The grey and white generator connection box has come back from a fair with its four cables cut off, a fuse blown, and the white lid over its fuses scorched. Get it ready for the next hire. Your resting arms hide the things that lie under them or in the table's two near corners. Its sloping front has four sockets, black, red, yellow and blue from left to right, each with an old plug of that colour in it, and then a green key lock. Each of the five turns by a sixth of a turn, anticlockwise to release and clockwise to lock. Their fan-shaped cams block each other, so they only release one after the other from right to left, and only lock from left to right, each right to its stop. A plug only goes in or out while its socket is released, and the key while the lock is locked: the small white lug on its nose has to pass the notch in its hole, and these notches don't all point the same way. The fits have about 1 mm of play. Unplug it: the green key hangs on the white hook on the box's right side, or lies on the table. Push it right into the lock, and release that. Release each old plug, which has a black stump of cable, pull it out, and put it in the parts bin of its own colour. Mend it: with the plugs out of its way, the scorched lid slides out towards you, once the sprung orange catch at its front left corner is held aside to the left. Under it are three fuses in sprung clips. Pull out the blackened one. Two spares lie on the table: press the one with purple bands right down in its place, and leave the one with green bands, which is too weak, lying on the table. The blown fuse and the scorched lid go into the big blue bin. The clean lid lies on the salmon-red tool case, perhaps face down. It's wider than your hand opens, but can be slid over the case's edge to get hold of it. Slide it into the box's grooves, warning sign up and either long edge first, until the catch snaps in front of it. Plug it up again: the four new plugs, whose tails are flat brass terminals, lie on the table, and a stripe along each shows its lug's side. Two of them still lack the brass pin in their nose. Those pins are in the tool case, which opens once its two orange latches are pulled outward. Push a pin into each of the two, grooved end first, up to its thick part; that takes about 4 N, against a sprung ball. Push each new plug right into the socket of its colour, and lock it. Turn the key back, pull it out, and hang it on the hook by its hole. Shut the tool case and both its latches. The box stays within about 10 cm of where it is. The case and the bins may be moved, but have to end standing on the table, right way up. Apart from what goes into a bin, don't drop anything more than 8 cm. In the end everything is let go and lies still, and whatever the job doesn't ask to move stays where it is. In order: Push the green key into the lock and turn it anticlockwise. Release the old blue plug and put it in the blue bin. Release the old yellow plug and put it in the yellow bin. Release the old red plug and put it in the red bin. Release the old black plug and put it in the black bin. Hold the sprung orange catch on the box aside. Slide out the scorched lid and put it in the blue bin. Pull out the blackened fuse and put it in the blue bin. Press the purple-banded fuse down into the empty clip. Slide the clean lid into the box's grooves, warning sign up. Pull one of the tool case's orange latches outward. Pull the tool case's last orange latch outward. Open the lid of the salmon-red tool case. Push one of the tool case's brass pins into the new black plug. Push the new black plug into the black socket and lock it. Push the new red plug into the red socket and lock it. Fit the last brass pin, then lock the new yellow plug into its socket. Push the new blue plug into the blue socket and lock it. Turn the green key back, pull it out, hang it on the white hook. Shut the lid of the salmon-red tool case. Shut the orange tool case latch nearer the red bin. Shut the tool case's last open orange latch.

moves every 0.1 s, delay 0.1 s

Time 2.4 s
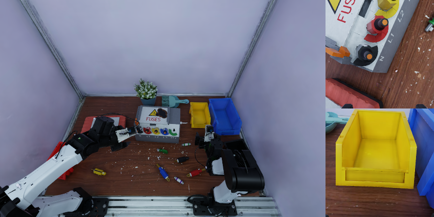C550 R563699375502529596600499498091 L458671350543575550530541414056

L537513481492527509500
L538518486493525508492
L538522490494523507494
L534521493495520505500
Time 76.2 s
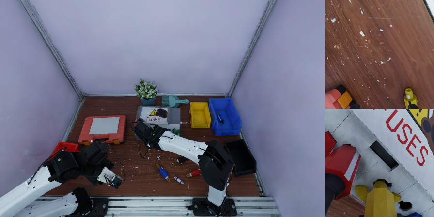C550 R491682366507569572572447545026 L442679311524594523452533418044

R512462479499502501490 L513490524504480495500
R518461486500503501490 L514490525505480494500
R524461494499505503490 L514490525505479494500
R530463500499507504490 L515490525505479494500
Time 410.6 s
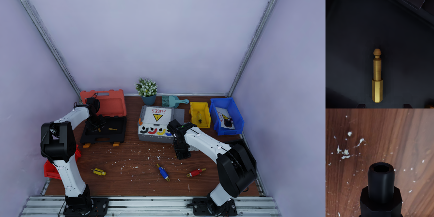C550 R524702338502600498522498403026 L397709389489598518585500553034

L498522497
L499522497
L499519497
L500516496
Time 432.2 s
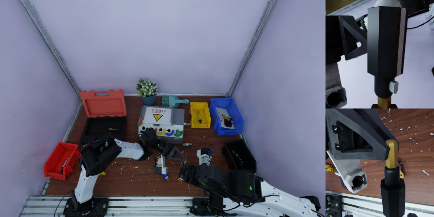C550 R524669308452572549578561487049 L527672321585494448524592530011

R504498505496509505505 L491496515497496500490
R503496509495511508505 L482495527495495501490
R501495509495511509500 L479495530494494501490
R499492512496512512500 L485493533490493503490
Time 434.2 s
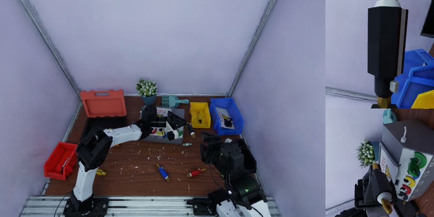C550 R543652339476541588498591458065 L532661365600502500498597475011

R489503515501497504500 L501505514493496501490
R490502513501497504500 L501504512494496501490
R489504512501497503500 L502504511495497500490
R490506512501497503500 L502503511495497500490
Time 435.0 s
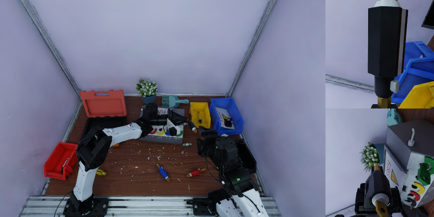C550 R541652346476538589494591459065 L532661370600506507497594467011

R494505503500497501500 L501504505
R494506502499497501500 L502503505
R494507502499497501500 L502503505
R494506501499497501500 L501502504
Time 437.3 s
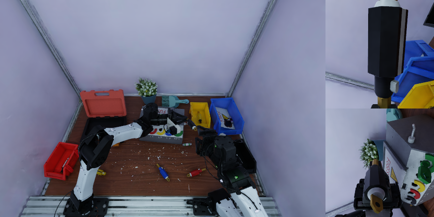C550 R540654347473538588494591459065 L532661372600504508499594465011

R497502509506496495500
R496500510508495495500
R496499510508495495500
R496500510506496496500
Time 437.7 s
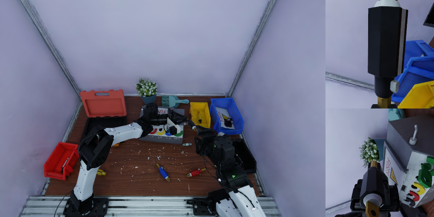C550 R539656349472536589497592462065 L532661372600504508498594465011

R495499510505496496500
R495499511504497497500
R496500510503498497500
R496500510503499498500
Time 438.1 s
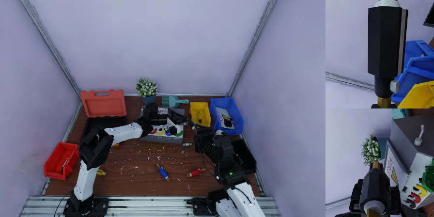C550 R538656352470533589499594465065 L532661372600504508498594465011

R497500510503499498500
R496500510503499498500
R497501509502500498500
R497500509502499498500
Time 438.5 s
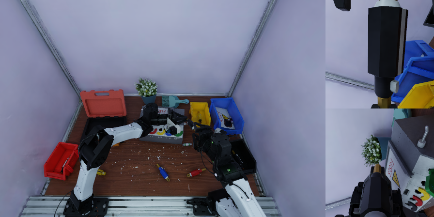C550 R537656355470533589500594465065 L532661372600504508498594465011

R497501509502499498500
R496501510502499498500
R496500509503500498500
R498498506503500498500
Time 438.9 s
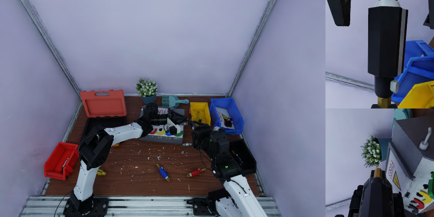C550 R536657357470533589500594465065 L532661372600504508498594465011

R498494503503499498500
R500494502502500498475
R500495502502500498475
R500495502502500498486
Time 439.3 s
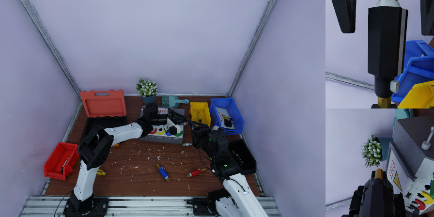C550 R536657358469532589500594466047 L532661372600504508498594465011

R500495502
R500495502
R500495502
R500495502502500498473
R500494501502500499473
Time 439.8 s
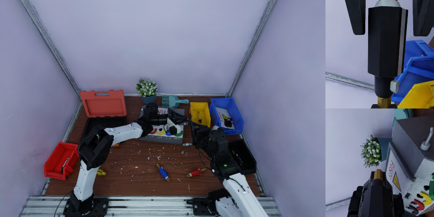C550 R536657358469533589501594466034 L532662372600505507498594465011

R500495500502500499486
R500495500501500500489
R500495500501500500489
R500495500501500501489
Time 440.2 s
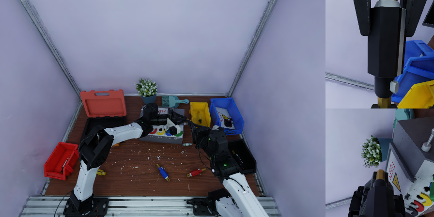C550 R536657358470533590502594466026 L532662371600505507498594465011

R500496500
R500496500
R500496500
R500496501
R500497501
R500497501
R500497500
R500497500
R500498500
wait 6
L500502500
L500502500500500501524
L500502500500500501524
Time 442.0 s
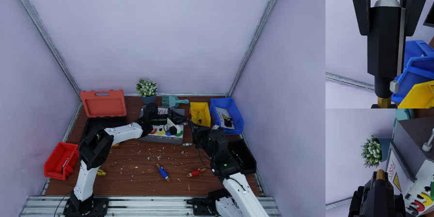C550 R536657358470533590502594466026 L532661372600504507498594465012

L500502500499500501519
R500504500
R500506499
R500506499
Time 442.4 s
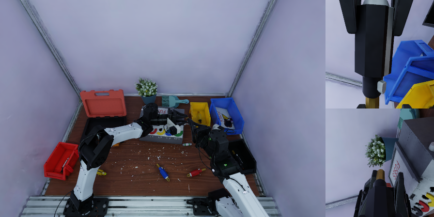C550 R535655359469530590501595469026 L532662372600505507498594465033

R501505499
R501505499
R500505499 L485499499
R500504499 L470497499
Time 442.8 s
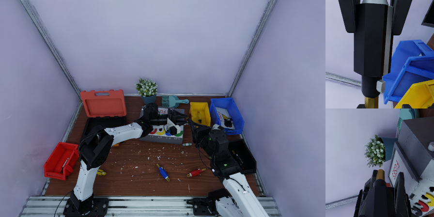C550 R535656359469531590501595468026 L532662372600506507497593464033

R500502499 L463494498500499500500
R497495503502499494490 L459480506499495500500
R494494505503497487490 L462466510498492500500
R493493506503496485490 L470461508498492500500
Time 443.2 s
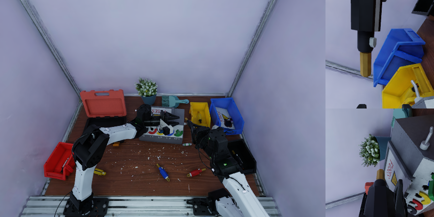C550 R535657358469533589503594466026 L521667375599511512495591459033

R491498506502494480490 L469463511495489501500
R491504505500494477490 L467471515491485503500
R494505503500495480490 L473481513491487503500
R493505502500494479490 L469482513489485504500
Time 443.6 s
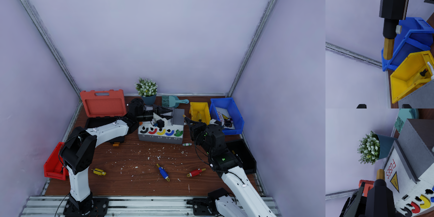C550 R532654361469536588519593469026 L512659379596513523498589454033

R493507503500493476490 L465481512488484504500
R493504502500493480490 L470481509491486503500
R493504502501493479490 L465477508491485503500
R493506502500493477490 L462478506490484504500
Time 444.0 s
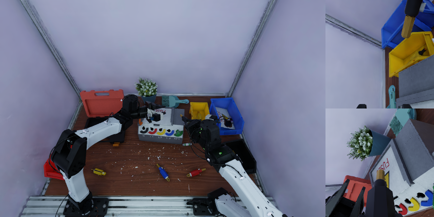C550 R529654363470541586537588471026 L503657384591522535501583445033

R493506501500493480490 L467481504492486503500
R493505502500493479490 L463478503492485503500
R493507501500492477490 L460478501492484503500
R493507501500493479490 L465480500493486503500
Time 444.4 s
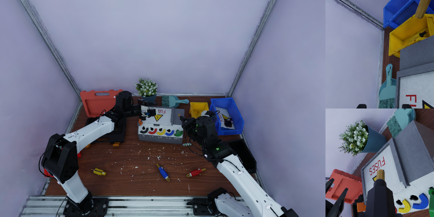C550 R526654364471546584553581475026 L493655387584531545505577437033

R493507501500492479490 L462478498493485503500
R493508501500492477490 L460479496492484503500
R494506501500492480490 L464479496493485502500
R493507501501492479490 L460476493494484502500
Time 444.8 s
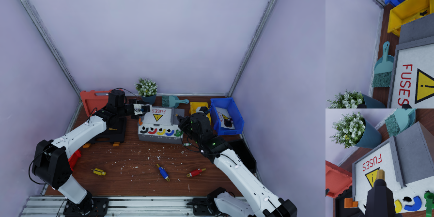C550 R523654365472550582568571480026 L481654387574541553511571430033

R493508500501491478490 L459476491494484503500
R493508500500492480490 L462476491495485502500
R493507500500491479490 L460476487495485503500
R493507500500491479490 L459478484495484503500
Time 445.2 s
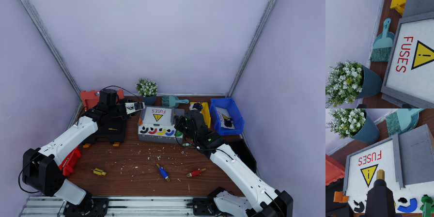C550 R519654366473553580580559488026 L469653386563550560518565426033

R493507500500491479490 L461479483495485503500
R493508499500491479490 L460479481495484503500
R493509499500491479490 L459481479495484503500
R494509499500491479490 L460482478495485503500
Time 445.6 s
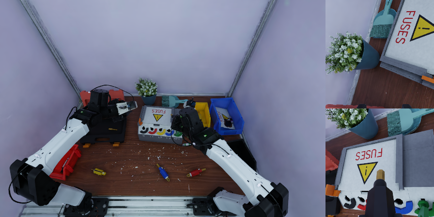C550 R516654367475557578589545496026 L457651382550558564526560425033

R493509499500491479490 L459482475495485503500
R494509499500491479490 L460483473495484503500
R493509498500490479490 L461484471495484504500
R494509498500490479490 L461485469495484504500
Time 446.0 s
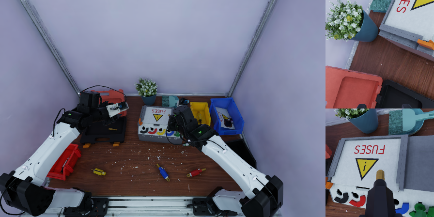C550 R512654367477560577595531505026 L445650375537566565534555424033

R494509498500490479490 L461485467495484504500
R494509498500490479490 L461486466495484504500
R497509497500493484490 L472487475497489503500
R497509497500493484490 L474488474497489503500
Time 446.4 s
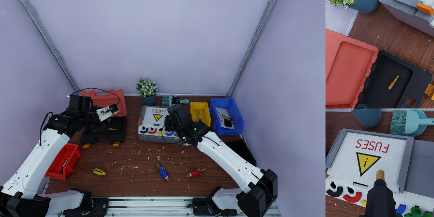C550 R509654368478562575598516515026 L433650367523573564543552426033

R497509497500492483490 L472489471497488503500
R494509498500491481490 L468489465496486504500
R496509498499493484490 L474487471499489503500
R494510497500491481490 L484487481500493502500
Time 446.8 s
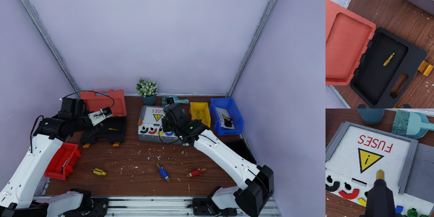C550 R506655368480564574597504523026 L425650359513578562549549428033

R493510497500489478490 L493489491502497500500
R489510496500486475490 L497489497502498500500
R488511496500485473490 L498489499503498499500
R490512495501484472490 L499488499504499499500
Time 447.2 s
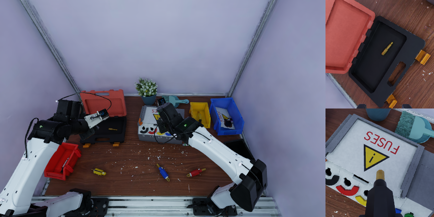C550 R502655368481566573593489534026 L422650356509579560550548428033

R490512494501484471490 L499488500504499499500
R491513494501484471490 L499489500504499499500
R491512494501484471490 L499491500503499499500
R492513493501483471490 L499494499
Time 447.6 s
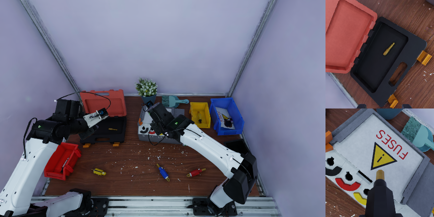C550 R495656367484568571582469548026 L422648356509578561551549430033

R492513493501483470490 L500497500
R492513493501483470490
R492513493501483470490
R493513492500483470490
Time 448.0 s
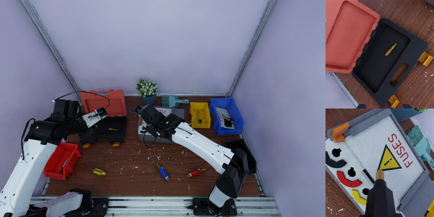C550 R490657366487570570563451560026 L422647356509577563552550431033

R493513491500483470490
R493513491501483471490
R493515490501483470490
R494515489501483470490
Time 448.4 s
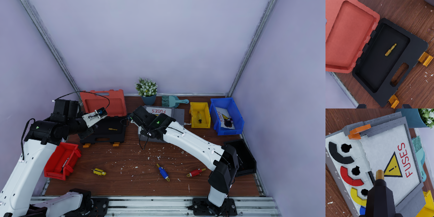C550 R484658364490571569540439568026 L422647356509577563552550431033

R494514489501483470490
R495514489501483470490
R496514489501483469490
R495515490501482469490
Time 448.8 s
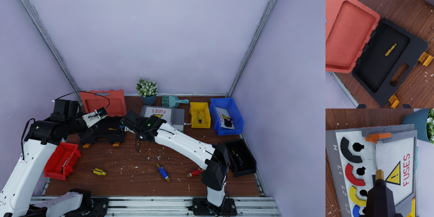C550 R478660362493572569514432572026 L422647356509577563552550431033

R495516489501482469490
R496516490501482469490
R496516490501482469490
R496516491501482469490
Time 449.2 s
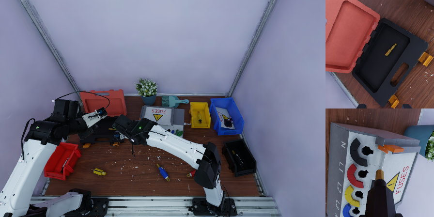C550 R473662359496572569486431571026 L422647356509577563552550431033

R496517492502482468490
R496519493502482468490
R496520495502482468490
R501522501501487473490
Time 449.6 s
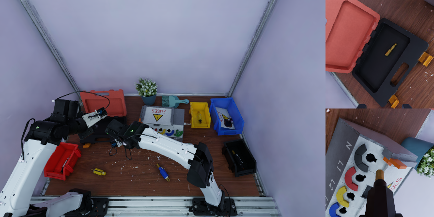C550 R468665357499571570460435565026 L422647356509577563552550431033

R506521506501491478490
R509520509501494483490
R509519509501496486490
R510521509500497487490
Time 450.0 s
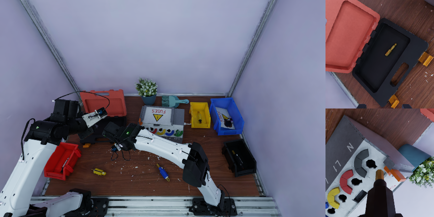C550 R465668358500570571445441559026 L422647356509577563552550431033

R511522509500498487490
R510522507500499488490
R510524507499499488490
R511524506499499488490
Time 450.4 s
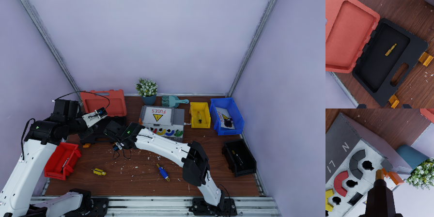C550 R465670361500570572443441557026 L422647356509577563552550431033

R511523505499499488490
R511521502499500489490
R511518501499500489490
R511518500498500489490
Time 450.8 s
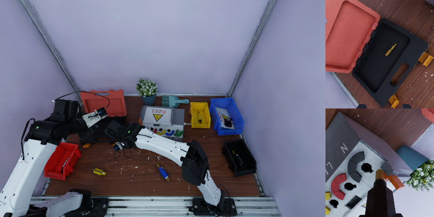C550 R465671362500569572442441556026 L422647356509577563552550431033

R512518500498500489490
R512518500498501489490
R512516499499501490490
R510511499499501493490
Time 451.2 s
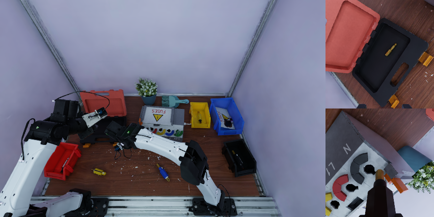C550 R466674362503570572439444557026 L422647356509577563552550431033

R507504499499500496490
R503499500
R501498500
R500498499
